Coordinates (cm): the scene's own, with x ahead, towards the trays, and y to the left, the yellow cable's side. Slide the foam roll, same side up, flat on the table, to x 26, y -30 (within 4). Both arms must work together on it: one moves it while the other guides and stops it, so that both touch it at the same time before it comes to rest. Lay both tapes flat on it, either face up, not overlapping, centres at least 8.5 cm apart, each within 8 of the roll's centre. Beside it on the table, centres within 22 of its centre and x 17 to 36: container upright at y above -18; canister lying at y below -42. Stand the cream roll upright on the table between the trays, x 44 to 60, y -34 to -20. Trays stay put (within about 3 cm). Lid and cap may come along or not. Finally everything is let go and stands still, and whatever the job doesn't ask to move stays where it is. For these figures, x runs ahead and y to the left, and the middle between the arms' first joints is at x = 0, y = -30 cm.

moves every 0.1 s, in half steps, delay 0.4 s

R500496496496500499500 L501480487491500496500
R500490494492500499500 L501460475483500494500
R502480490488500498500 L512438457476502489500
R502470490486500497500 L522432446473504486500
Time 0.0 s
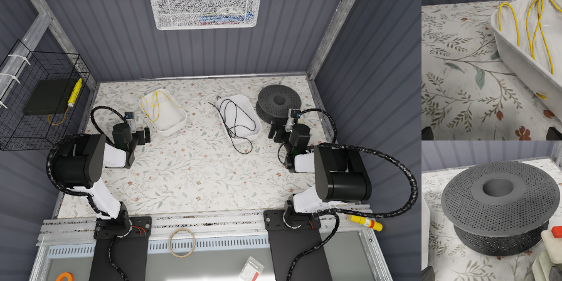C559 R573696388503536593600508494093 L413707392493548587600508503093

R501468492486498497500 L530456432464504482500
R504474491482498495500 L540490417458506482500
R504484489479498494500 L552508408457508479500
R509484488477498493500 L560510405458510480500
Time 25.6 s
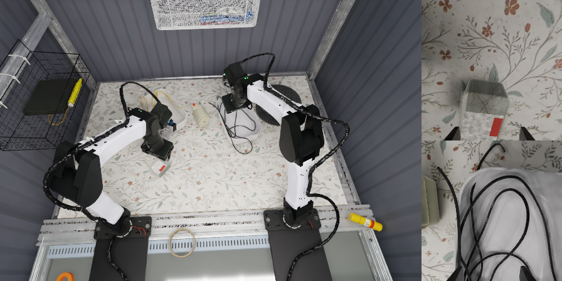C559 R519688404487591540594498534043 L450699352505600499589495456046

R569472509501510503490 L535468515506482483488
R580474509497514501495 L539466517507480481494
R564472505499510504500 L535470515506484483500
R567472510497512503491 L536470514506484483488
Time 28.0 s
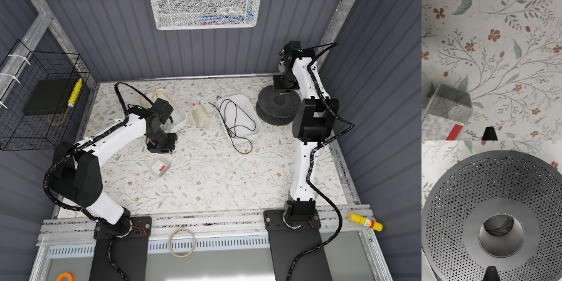C559 R574688422504596527600498496000 L458696354521598501597479489000

R512504496 L521480508505500491500
R508502497 L521480508505502493500
R506500496 L521480508505502493500
R506498496 L521480508505502493500
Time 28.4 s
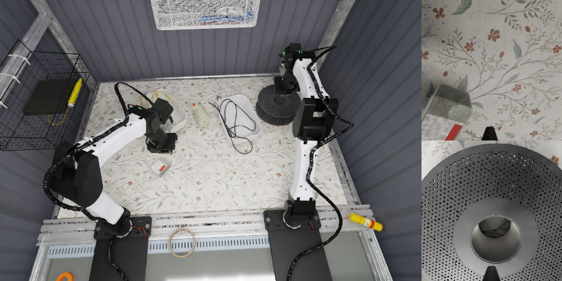C559 R575691422504597525600497495000 L458696354521598501597479490000

R506500496 L521482508505502493500
R506500496 L521482508505502493500
R506498496 L517486506505500493500
R506500496 L514488503502500494500
R506498496 L514488503502500494500
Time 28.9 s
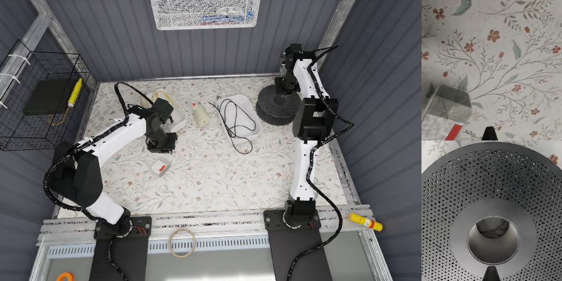C559 R576692422504597524600498494000 L458696354522598502597479489000

R506498496 L514488503502500494500
R506500496 L514488503
R506500496 L512488502
R506498496 L512488502
R506498496 L512490502
R506500496 L509490504
R506498496 L509490504
R506498496 L509490504
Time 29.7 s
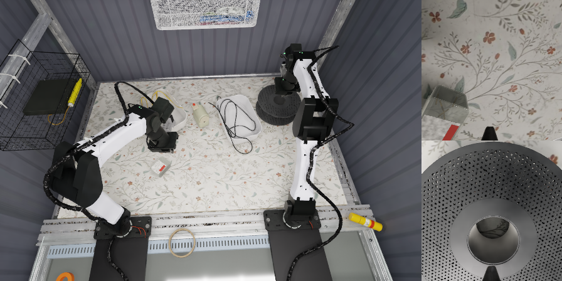C559 R576692422504597524600498494000 L459695354523597502597478489000

R506498496 L509490504
R506500496 L509490504
R506498496 L509490504
R506498496 L509490504
R503500497 L507490503
R501500496 L506492502
R501500496 L502494501
R503498497 L502496501
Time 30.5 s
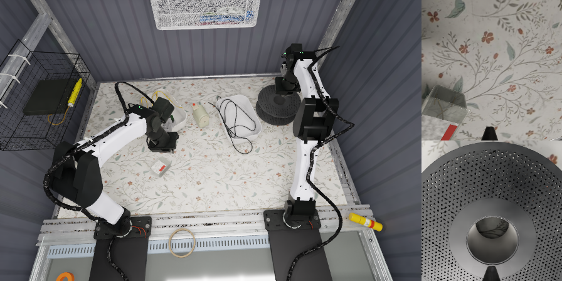C559 R576692422503597524600498494000 L460695354523597502597477489000

R503498497 L502496501
R502524505 L501496503
R502548511 L500496500
R503566516 L500496500
R501576515
R504570506 L500496500
R507558498
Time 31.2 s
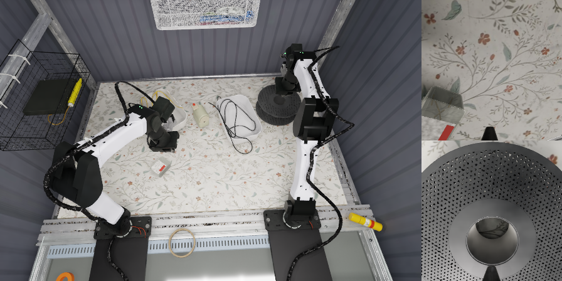C559 R576692423503597524600498494000 L460694355524597503597476489000

R513536471503504503500
R520510452505506504500
R527490423504508506500
R532482411502508507500
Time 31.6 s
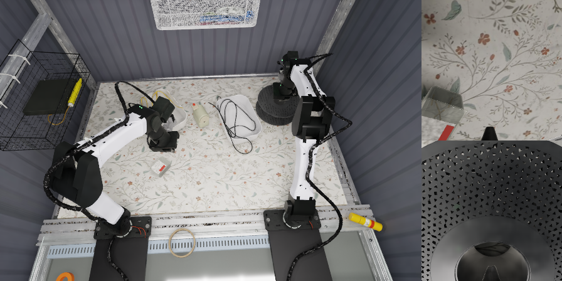C559 R576704424503597522600498494000 L460694355524597503597476489000

R530482411503510508500
R528482414503510508500
R521484429504508506500
R515484427503508508500
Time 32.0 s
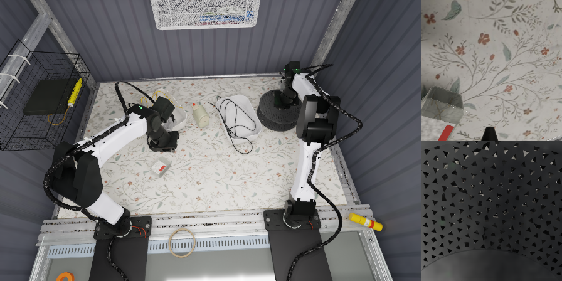C559 R579709416502597523600500491000 L460694355524597503597476489000

R512488419503510508500
R511490410503510510500
R507492404501512509500
R500494404500512511500
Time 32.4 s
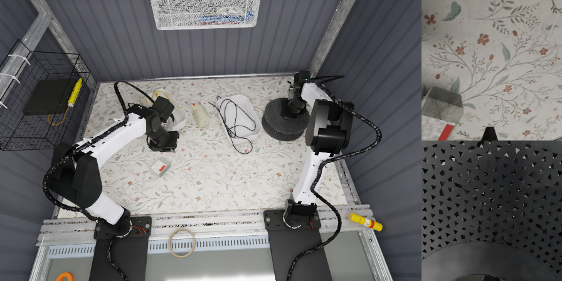C559 R583708404501597524599503486000 L460694355524597503596476489000

R495496406500512511500
R488498403498512510500
R483500399498514512500
R480504400496514511500
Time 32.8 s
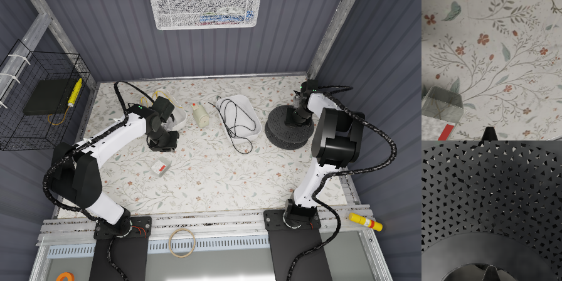C559 R585707393499596526598505483000 L460694355524597503596476489000

R474504398495514513500
R467506400495516513500
R462506402495514513500
R454508401494516515500
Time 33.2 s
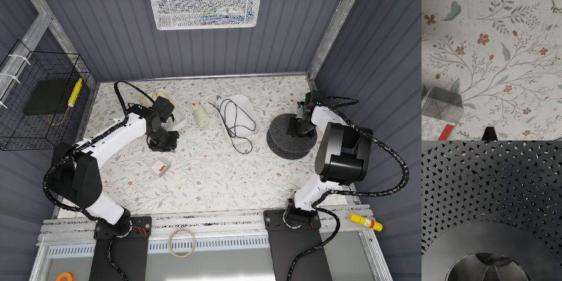C559 R584706381498596529597509479000 L460694355524597503596476489000

R448510401492516514500
R444514404490514515500
R437518401486514514500
R433520400485514516500
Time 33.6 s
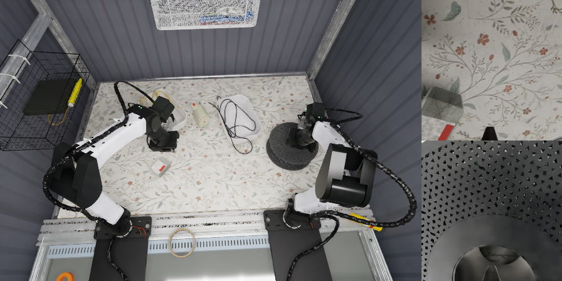C559 R581705368497595531596512473000 L460694355524597503596476489000

R437520406484514515500
R436520409484516515500
R433522412482518513500
R446522424483516511500
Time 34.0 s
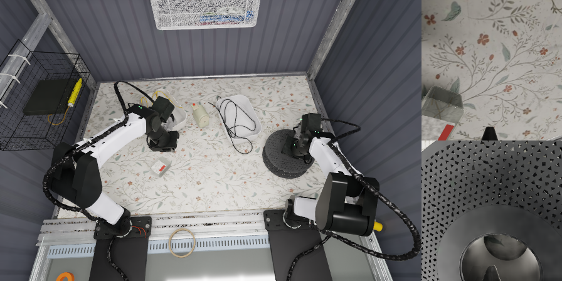C559 R575703358495593536593517469000 L460694355524597503596476489000

R447522426483520511500
R445522432484522509500
R454522440485518507500
R453522444485522507500 L507506503500506500500
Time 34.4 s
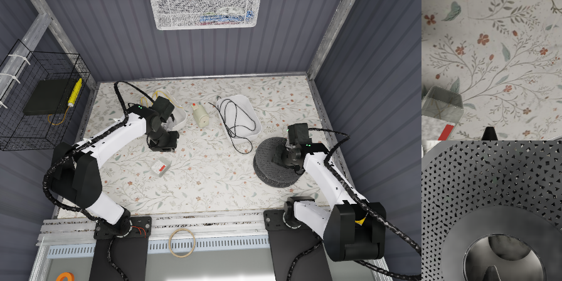C559 R562703347490593536592523467000 L460694355524597503596476489000

R450522447486526508500 L513512505503514499500
R459518457490520505500 L514512503501514498500
R457518462492522505500 L525524507501524498500
R453514471492526505500 L535536509501534498500
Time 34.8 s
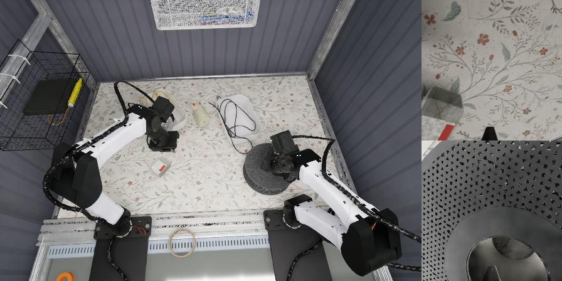C559 R551703341486593535590527464000 L460694355524597503596476489000

R459514478494520504500 L533534508501532498500
R447508486495522507500 L538532512503536497500
R437498497501524509500 L543530516507540494500
R445494498501518509500 L537526516506534496500
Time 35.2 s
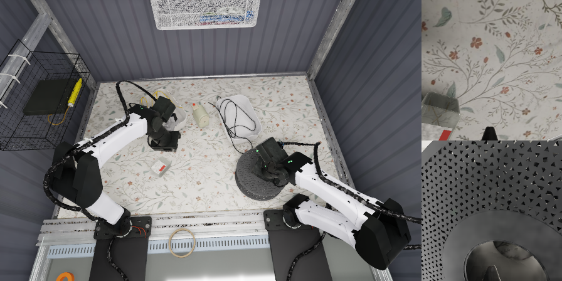C559 R542704336485593533587528460000 L463695355526597503595475481000

R434492509504520512500 L540532513506538496500
R428490515504522512500 L544534514507542494500
R434486516506516513500 L539528515505534493500
R425484523507518515500 L542534514505538493500
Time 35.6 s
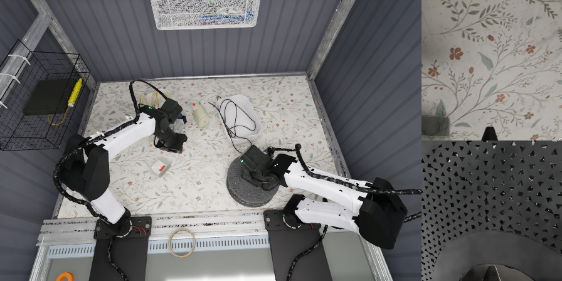C559 R533707332486595529585526455000 L468699357527596500590474465000

R423484528509518516500 L544534514507540492500
R432486526508514514500 L538528512505534493500
R425484534510516514500 L531526510504528495500
R423484539508516514500 L525522507504524495500
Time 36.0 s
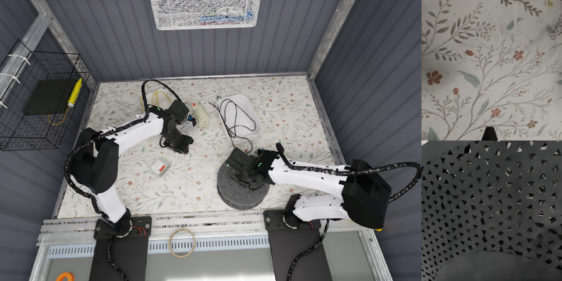C559 R524708332487595528582526449000 L473703358529596497582473450000

R435486535508514512500 L521516506501518496500
R432484543508514514500 L516514504501512498500
R433486547508514514500 L511512504499508497500
R443486543507512511500 L507512503
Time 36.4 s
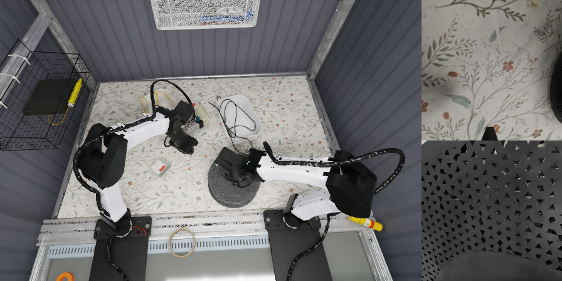C559 R515708334486595529578529445000 L478707360531595495573473437000

R444486545508512512500 L506512500
R448486547507512511500 L506512502
R444486551505510510500 L506512500
R445486556507510511500 L504512501
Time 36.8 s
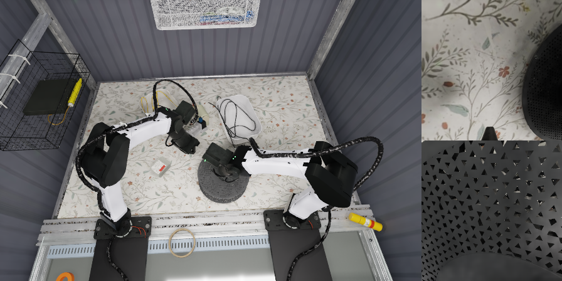C559 R505708339484594530575532441000 L480707361532595495569473433000

R452486554505508508500 L493512512
R454488549505506508500 L481512523
R460486545507506509500 L485512516
R460486545507504509500 L487512512494504500500
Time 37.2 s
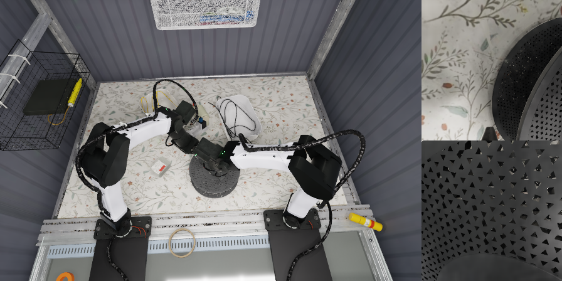C559 R497708345482593531572534439000 L480707361533594495569473433000

R463486541507504509500 L485512511494506500500
R460486543507502509500 L485512511492504499500
R464488538507502509500 L489514502490504498500
R468488533507502509500 L492514499490504498500
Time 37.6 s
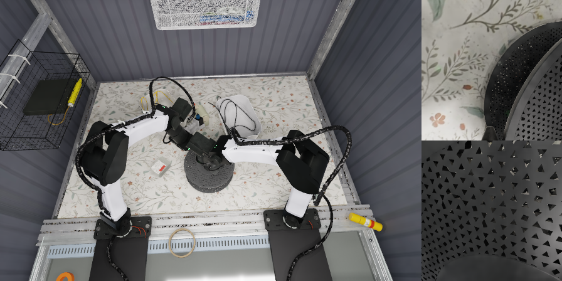C559 R493708349483594531571533438000 L477707365532595498570475433000

R471488532507500509500 L493514497490504498500
R471488532508500507500 L492514499489504500500
R468488533508500507500 L490514498489504500500
R468486535508500507500 L490514498489504500500
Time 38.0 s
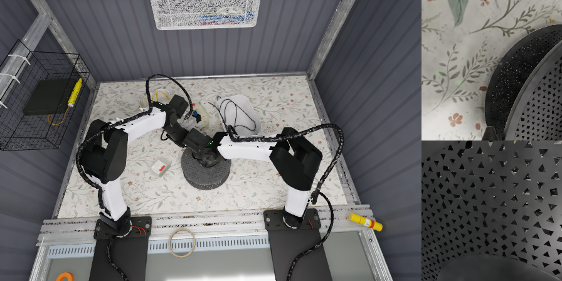C559 R489708352483594531570533437000 L474707369532595499570476432000

R471488532507500509500 L494514493488504498500
R477488528507502509500 L497514490488504498500
R483488523508502507500 L501514487488504498500
R483486523508502507500 L503514486488504498500
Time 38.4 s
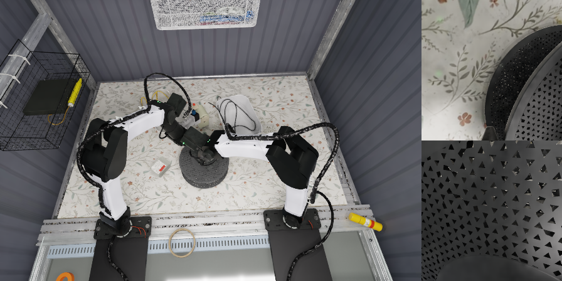C559 R487708354483594531570533437000 L472707371532595499569476432000

R483488523508502507500 L504514484487502499500
R483488523508502507500 L504514484487502499500
R483486523508502507500 L503514486488502498500
R483486521508502507500 L501514485488502498500
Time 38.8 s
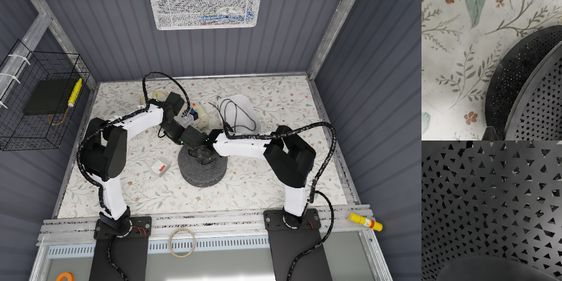C559 R486708355483594531570533437000 L471707372532595499569476431000

R483488521508502507500 L503514486488502498500
R483488523508502507500 L504514484488502498500
R483488523508502507500 L504514484488502498500
R483486523508502507500 L504514484488502498500
R483488521508502507500 L504514484488502498500
R483488521508502507500 L503514486488502498500
R483488521508502507500 L503514486490502498500
R483488521508502507500 L502510488492502499500
R483488521508502507500 L502508488492502499500
R483488521508502507500 L502508488492502499500
R483488521508502507500 L502506488492502499500
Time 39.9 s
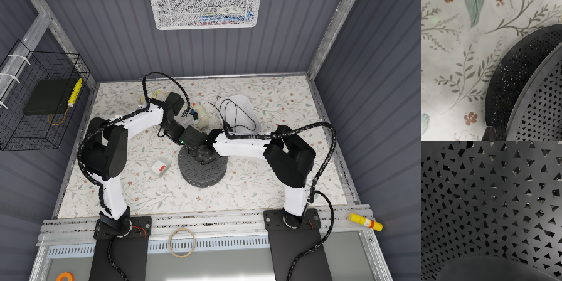C559 R486708355483594531570533437000 L471707371532595498569475432000

R486488520508502507500 L503506486494502500500
R486488520508502507500 L503506486494502500500
R486488520508502507500 L503506486494502500500
R486488520506502507500 L503506486494502500500
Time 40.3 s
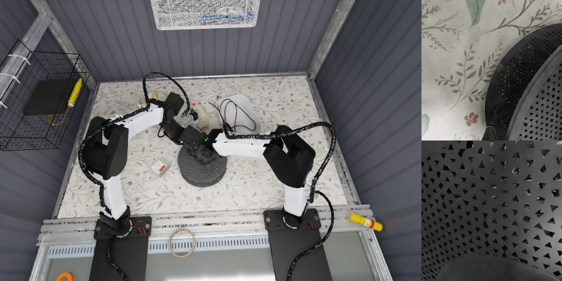C559 R486708355483594531570533437000 L471708372532595497569475432000

R486488520506502507500 L503506486494500500500
R486488520506502507500 L503506486494502500500
R487488518508500507500 L506506485494502500500
R487488518508500507500 L506506485494502500500
R498478506508500507500 L495494496494502500500
R508466495508502507500 L483482506494502500500
R519428479508502507500 L463454512494498498500
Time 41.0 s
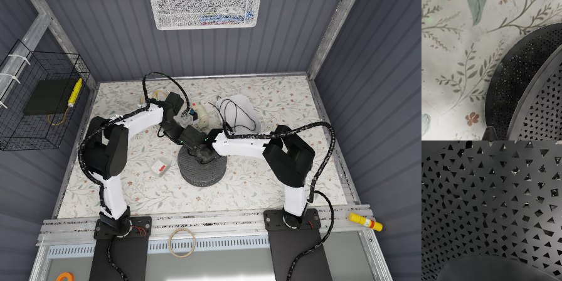C559 R486708355483594531570533437000 L471708372532595497569475432000

R529392464506502507500 L447428516498494495500
R560392461504498500514 L429442501502484494500
R585418455500492489507 L424458482507478492500
R604448458498490482500 L428472464510476491500
R622486461495486474500 L437486468512474490500
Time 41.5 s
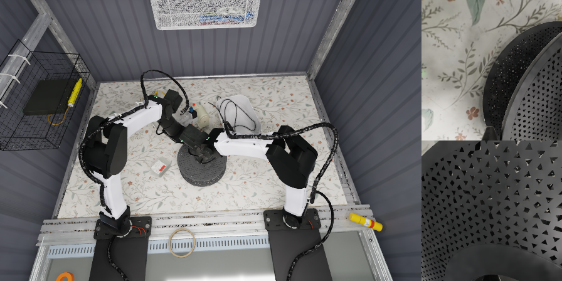C559 R485704355480592533569538438000 L469705372534594494568472432000

R634510468494484470505 L444494479515472489500
R635518470494482470505 L446500484517470489500
R602516468494482476500 L461496496516476491500
R596514468493482478505 L462496498516476491500
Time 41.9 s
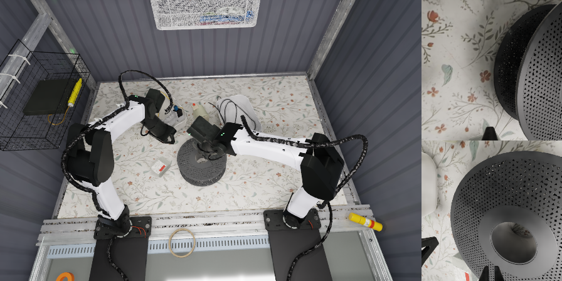C559 R491687352474589538568545442005 L458700367538593496573468440000

R598516469493482480505 L460496498516474491500
R615522469491482477500 L450500485514470490500
R594520465490484481500 L460496493515476493500
R591518464490484481506 L461496496515476493500
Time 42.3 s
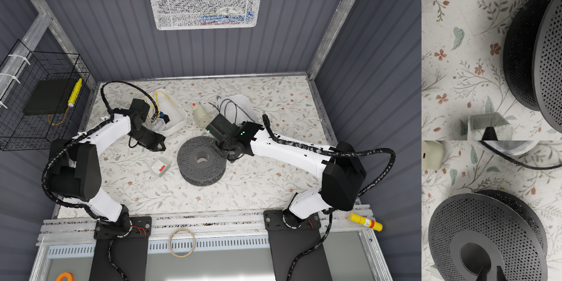C559 R507687353480590538574540446009 L450701361542591503578465449000

R593520463490486481506 L459500495516476491500
R610524463488488481500 L452504486514470490500
R588522461487488482500 L462500492513476494500
R583522461487488482506 L464496495513476494500
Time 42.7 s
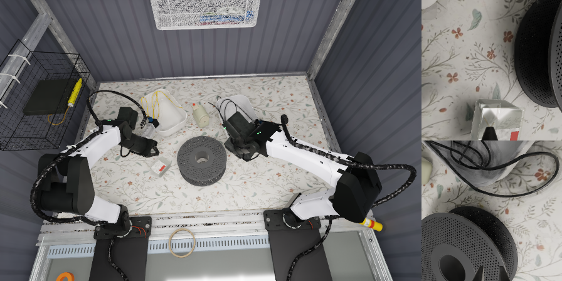C559 R519687353483590539578537450014 L443702357546588512582463457000

R588526461486490482506 L460498493514476492500
R604528458486492482500 L450504485514470492500
R582524458486492486500 L461502490513478494500
R577524456485492488505 L461500490512478496500
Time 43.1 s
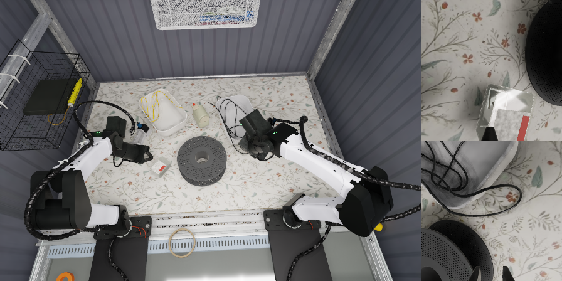C559 R532687354487591540580533451020 L437703352548586520585460466000

R579526455483494487505 L456502487512476496500
R594528455483498487500 L444504479512472496500
R569526453483496489500 L457504484511480498500
R565526452483494489506 L456504481513482501500
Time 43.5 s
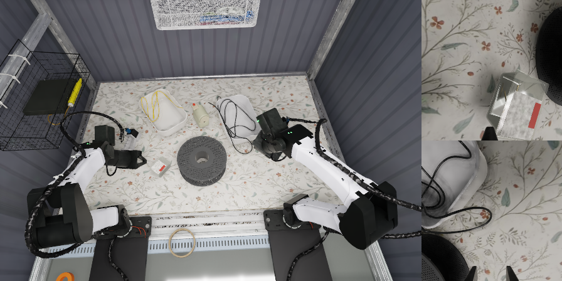C559 R545687354493591541582529450025 L431703348548583528587457476000

R568528451482496491506 L452506473510482502500
R584530448484502492500 L440508466510476502500
R560526450485498494500 L457506473508484501500
R552526447485498494500 L458508471507486503500
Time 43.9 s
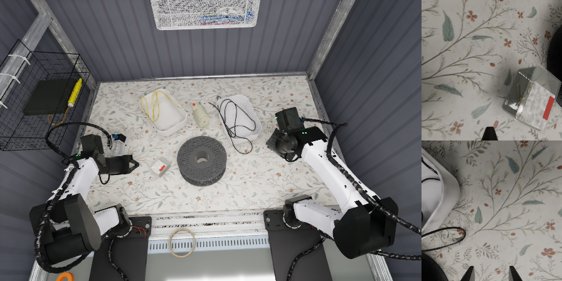C559 R558687354499591541581525446029 L424704345546580538588455487000

R557528447485500494500 L451508466506484507500
R571530442485506494500 L438508459507478509500
R548528446484502496500 L456508468505486508500
R541528443485502499506 L457508467503488508500
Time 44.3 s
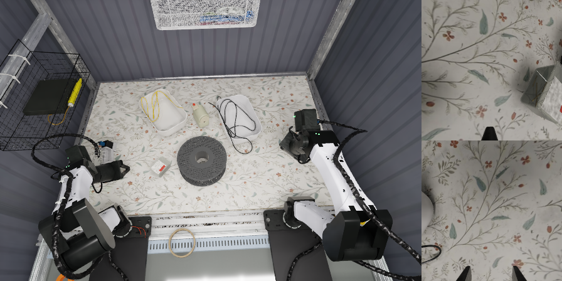C559 R571688353506591540578521441033 L416704341541578547589455497000

R543528437487504499506 L450510464503488510500
R559530430488512498500 L435510458502480511500
R535528441489506500500 L454508470502488511500
R527528440490506498500 L450504468501490513500
